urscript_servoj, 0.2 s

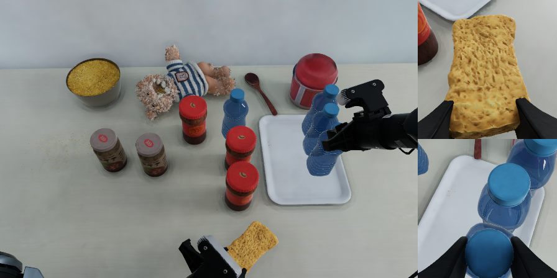R joints -1 90 -53 39 29 -54, 379 -257 163, 56 21 -80, 35 -94 0, 33. L joints -86 101 -24 -46 -41 17, 137 -27 78, 54 -62 -57, -76 -65 0, 44. Camera 12 24 702, 55 0 -84, -1 -100 0
servoj([-0.0233, 1.5753, -0.9237, 0.6850, 0.5110, -0.9343]) # right
rq_move(170) # right
servoj([-1.4924, 1.7591, -0.4171, -0.8109, -0.7113, 0.3044]) # left
rq_move(142) # left

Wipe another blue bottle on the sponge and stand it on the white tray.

servoj([-0.0275, 1.5791, -0.9222, 0.6908, 0.5028, -0.9354]) # right
rq_move(255) # right
servoj([-1.4930, 1.7622, -0.4144, -0.8081, -0.7091, 0.2998]) # left
rq_move(255) # left
